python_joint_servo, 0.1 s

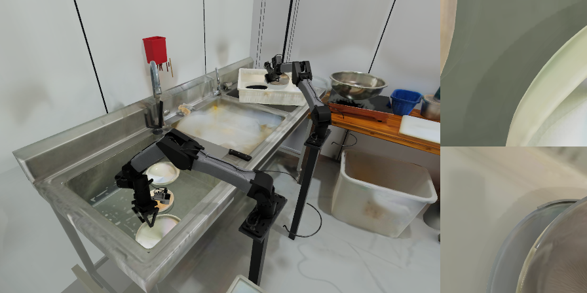R joints -42 154 138 -19 1 -17, 524 -789 152, 60 -56 -57, -54 -81 24, 3. L joints 17 164 126 -64 -18 113, 414 498 -76, -29 24 -93, -94 11 32, 56. Camera -193 848 707, 48 -68 -55, -82 -58 0
right.servo_j([-0.732, 2.682, 2.413, -0.327, 0.015, -0.292])
right.gripper.move(0.003)
left.servo_j([0.301, 2.859, 2.192, -1.112, -0.315, 1.979])
left.gripper.move(0.056)

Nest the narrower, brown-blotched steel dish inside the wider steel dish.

right.servo_j([-0.732, 2.682, 2.413, -0.329, 0.015, -0.292])
right.gripper.move(0.018)
left.servo_j([0.299, 2.860, 2.198, -1.115, -0.315, 1.976])
left.gripper.move(0.049)
